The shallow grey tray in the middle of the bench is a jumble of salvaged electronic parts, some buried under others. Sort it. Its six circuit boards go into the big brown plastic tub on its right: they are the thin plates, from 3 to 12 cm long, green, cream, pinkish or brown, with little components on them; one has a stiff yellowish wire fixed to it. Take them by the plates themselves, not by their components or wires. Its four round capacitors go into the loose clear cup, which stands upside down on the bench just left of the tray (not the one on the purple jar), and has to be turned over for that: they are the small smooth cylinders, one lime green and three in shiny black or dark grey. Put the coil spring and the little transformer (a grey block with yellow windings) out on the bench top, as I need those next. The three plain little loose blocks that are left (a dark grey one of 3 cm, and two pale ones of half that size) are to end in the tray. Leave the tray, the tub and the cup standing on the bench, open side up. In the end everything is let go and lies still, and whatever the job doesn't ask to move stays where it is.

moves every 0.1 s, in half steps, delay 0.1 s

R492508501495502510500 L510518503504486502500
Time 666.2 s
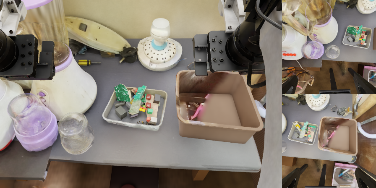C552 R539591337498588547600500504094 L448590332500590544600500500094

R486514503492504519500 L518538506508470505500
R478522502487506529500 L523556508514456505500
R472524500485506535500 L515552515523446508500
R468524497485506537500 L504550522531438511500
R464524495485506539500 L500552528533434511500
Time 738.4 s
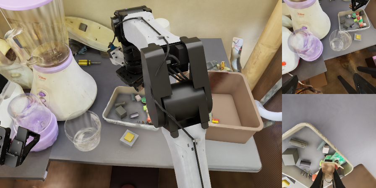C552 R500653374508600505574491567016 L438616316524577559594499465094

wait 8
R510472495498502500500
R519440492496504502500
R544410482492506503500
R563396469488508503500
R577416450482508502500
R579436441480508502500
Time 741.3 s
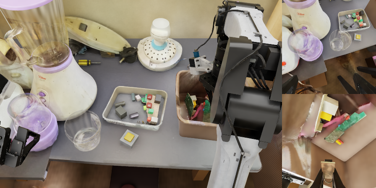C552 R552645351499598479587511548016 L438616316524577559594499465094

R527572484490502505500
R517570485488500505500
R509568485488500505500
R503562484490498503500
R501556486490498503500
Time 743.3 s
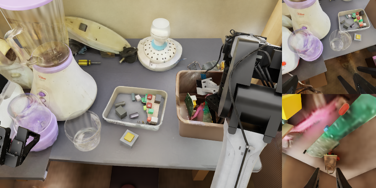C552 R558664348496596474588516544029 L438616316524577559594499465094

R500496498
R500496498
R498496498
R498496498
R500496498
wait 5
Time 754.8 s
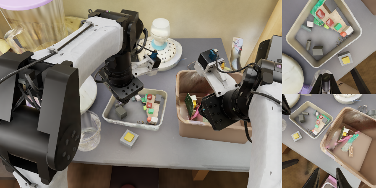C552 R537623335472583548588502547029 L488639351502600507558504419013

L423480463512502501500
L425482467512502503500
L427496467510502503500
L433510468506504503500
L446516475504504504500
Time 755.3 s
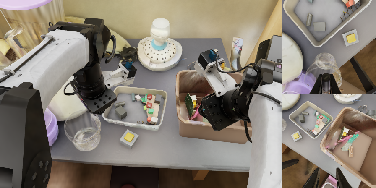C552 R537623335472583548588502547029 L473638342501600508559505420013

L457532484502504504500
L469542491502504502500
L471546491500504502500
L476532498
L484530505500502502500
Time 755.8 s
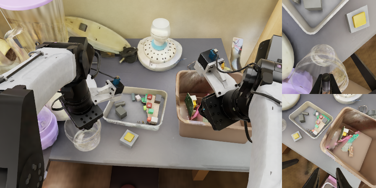C552 R537623335472583548588502547029 L465647337500600503558502419013

L490534505498502502500
L490538501494500501500
L488534497
L488526497496498502500
L490516497
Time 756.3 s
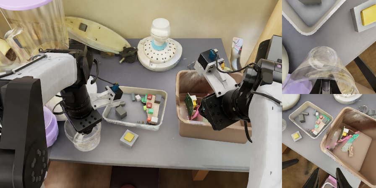C552 R537623335472583548588502547029 L464653337500600499557500418013

L492516497
L492518497496500502500
L492520495
L490520497
L492512499
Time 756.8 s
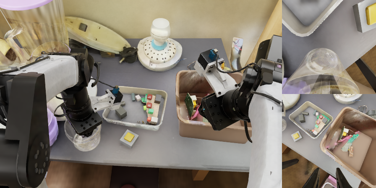C552 R537623335472583548588502547029 L464656337500600497557498418013

L492508497
L492506495
L492506495
L492506495498498502514
L492506495498498502506
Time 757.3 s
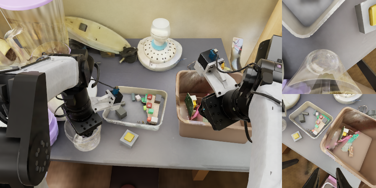C552 R537623335472583548588502547029 L464657337500600497557498418015

L492504495
L494502495
L496500498
hold
hold
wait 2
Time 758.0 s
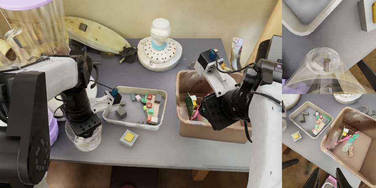C552 R537623335472583548588502547029 L463658337499600497557498418020

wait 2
L500476500
L500452500
L501424506504500498500
L503400512510502499500
L519390530520506498500
L532392543524512498500
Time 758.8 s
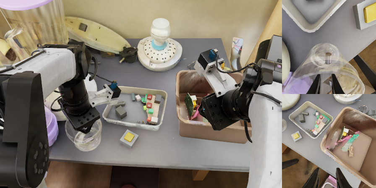C552 R537623335472583548588502547029 L463650338499600498558499418020

L549422559522516498500
L558452567520518498500
L562476570518518498500
L544492550510512499500
L545498558508512499500
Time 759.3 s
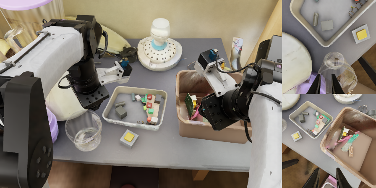C552 R537623335472583548588502547029 L470640349500600509551508414020

L550496571508514499500
L561500586508516499500
L547500560506512499500
L542514548498512500500
L540524546494514501500
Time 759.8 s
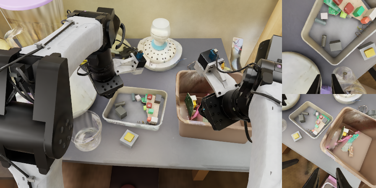C552 R537623335472583548588502547029 L478642360501599510544509411020

L545534554492516501500
L539528534494514501500
L529526517492510501500
L519522508492508501500
L519522514492508501500
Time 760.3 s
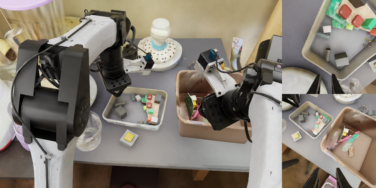C552 R537623335472583548588502547029 L482650367500600505539504408020

L519528510492508501500
L519522508492506501500
L518514504494506499500
L518510506496506500500
L518510506496506500500
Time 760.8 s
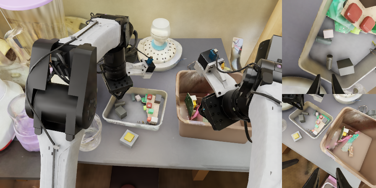C552 R537623335472583548588502547029 L483656369499600499537500407020

L518510506496506500500
L520512506496506500500
L518506502498506500500
L518500502
L516496501
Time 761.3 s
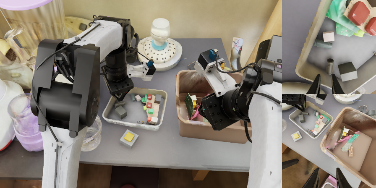C552 R537623335472583548588502547029 L483658370498600497536498407020

L514496503
L514496503
L514496503
L510498501
hold
hold
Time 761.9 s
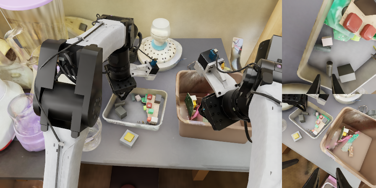C552 R537623335472583548588502547029 L486658370498600498534499406020

hold
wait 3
L498510496500502500500
L499520492500506500500
L499532492500506500500
L499540492
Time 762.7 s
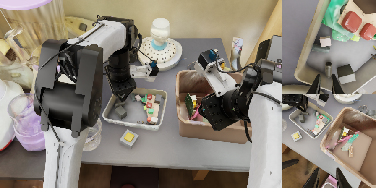C552 R537623335472583548588502547029 L485659369498600497533498406020

L500534498
L500530500
L500526500
L500522498
L498518496
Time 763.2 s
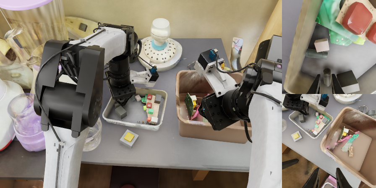C552 R537623335472583548588502547029 L485663369498600497531498405020

L498516496
L499514494498500500495
L499514494498500500495
L499514494498500500494
L499510494498500500494
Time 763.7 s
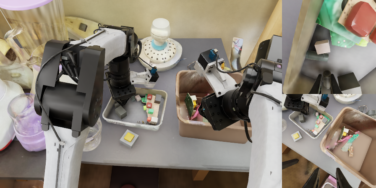C552 R537623335472583548588502547029 L485664369498600497531498405014

L498506496498500500495
L500504498498500500495
L500504498498500500495
L500504498498500500495
L500492498498500500507
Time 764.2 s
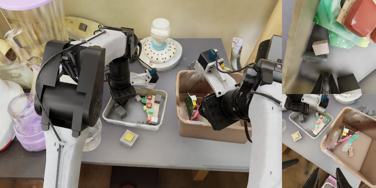C552 R537623335472583548588502547029 L485665369498600497531498405011

L500482498
L500452500
L502422500
L502426504
L502444502
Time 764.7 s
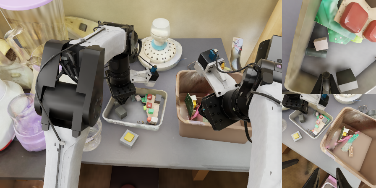C552 R537623335472583548588502547029 L485661369498600496531497405011

L500464496
L500468498
L502468502
L501468506506500499500
L503468506506500497500
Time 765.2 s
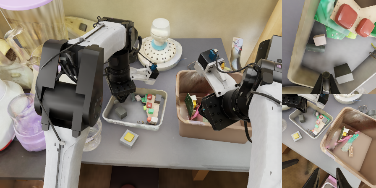C552 R537623335472583548588502547029 L485659368497600494531495405011

L503470508506500497500
L503474506506500497500
L504478504506500499500
L502486502
hold
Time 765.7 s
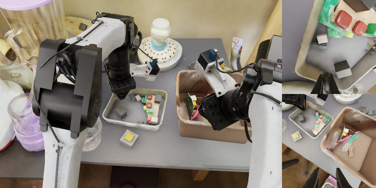C552 R537623335472583548588502547029 L485656369499600497531497405011

L498506500
L498508500
L500508498
L500508498
L498508498
L498508500
L498508498
L498508498
L498506498
L500504500
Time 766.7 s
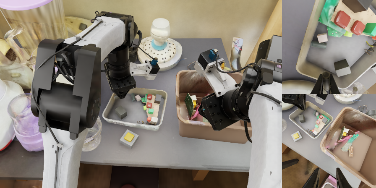C552 R537623335472583548588502547029 L485655368499600497531497405011

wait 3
L496472498502500500500
L494442495506500499500
L485408483514500497500
L476376472522500496500
L462382453527500494500
L449410441524500496500
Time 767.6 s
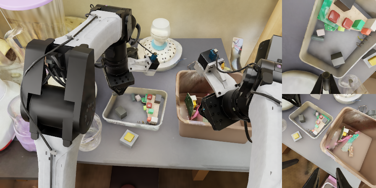C552 R537623335472583548588502547029 L484645365500600503531502405011

L443446439518500498500
L447476445514502499500
L448488447512504501500
L450492447510504501500
L450504451508504501500
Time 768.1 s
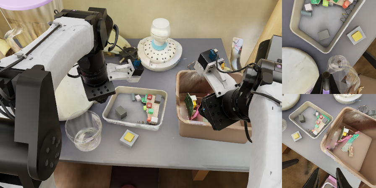C552 R537623335472583548588502547029 L473637350501600509532508406011

L452518454504502502500
L463522465
L472538475498504502500
L477548484498504502500
L479554486496504502500
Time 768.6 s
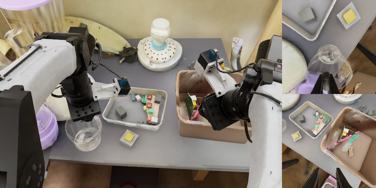C552 R537623335472583548588502547029 L466643339500600506532506405011

L484538495
L488534503498502500500
L492534505496502500500
L492542499492500501500
L492542495492500501500
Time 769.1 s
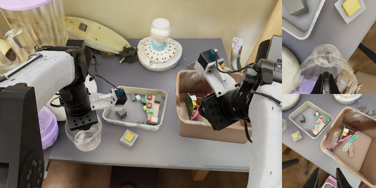C552 R537623335472583548588502547029 L464650338499600503531503405011

L492534497494500501500
L492524499
L492522501494500499500
L492524497492500501500
L494528497492502501500
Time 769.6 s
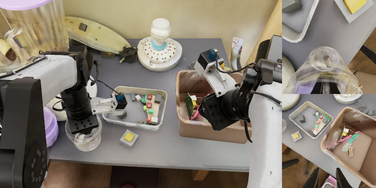C552 R537623335472583548588502547029 L463654337499600500531500405011

L496524498494502499500
L496518500
L494514497
L494514495
L497514494
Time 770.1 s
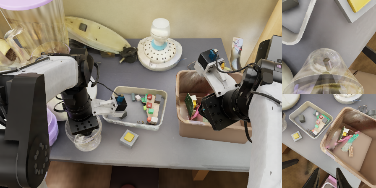C552 R537623335472583548588502547029 L463656338499600499530499405011

L497512494494500499514
L497512494494500499506
L496510496
L498504498
hold
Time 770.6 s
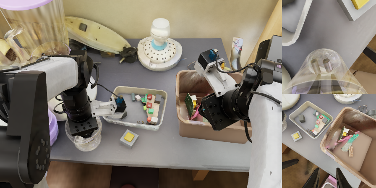C552 R537623335472583548588502547029 L463658337499600497531498405018

hold
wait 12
L500476500
L500452500
L502424504502496500500
L503402508504492500500
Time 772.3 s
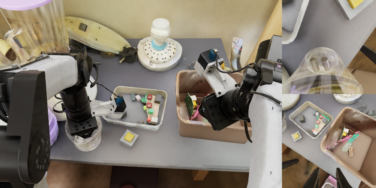C552 R537623335472583548588502547029 L463656337499600495530496405018

L513400507504476502500
L524404506504462502500
L541426510502452502500
L557442513502448502500
L565462520500444502508
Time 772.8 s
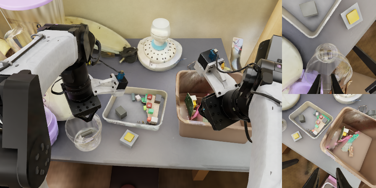C552 R537623335472583548588502547029 L467641341500600498545498411018

L568482526498440504508
L568500528498438504510
L568506530500438504506
L565508532502438504509
L565510538504436504506
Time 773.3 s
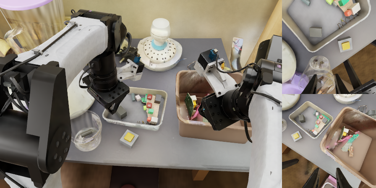C552 R537623335472583548588502547029 L481639346499600496570497429032

L565514540506436505508
L565518540506438505506
L565522540506438505509
L563524540506438505506
L561528539505440507505
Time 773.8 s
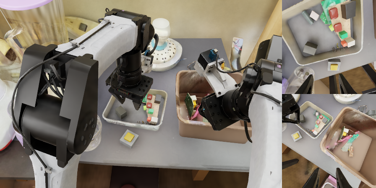C552 R537623335472583548588502547029 L495644352499600495590498456045

L555526535505444507500
L542518530508454505500
L532516523506464505500
L524514522508474505500
L524514524508482505500
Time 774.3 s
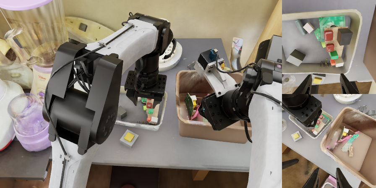C552 R537623335472583548588502547029 L505650356499600494598500482048

L523514518506486505500
L520512520508490503500
L518508520508492503500
L516508520508492503500
L518510520508492503500
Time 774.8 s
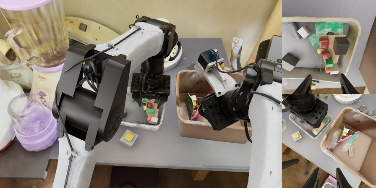C552 R537623335472583548588502547029 L508653358499600494599501489048

L519508518508494503500
L515504515508496503500
L511500515508498503500
L509498515508498503500
L507498515508498503500
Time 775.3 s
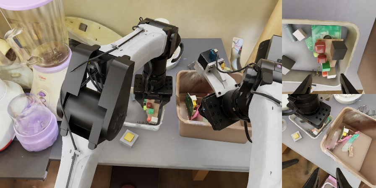C552 R537623335472583548588502547029 L509655358499600494600501491048

L507498515508498503500
L505498512506498505500
L501500508
L498500504
L496500500
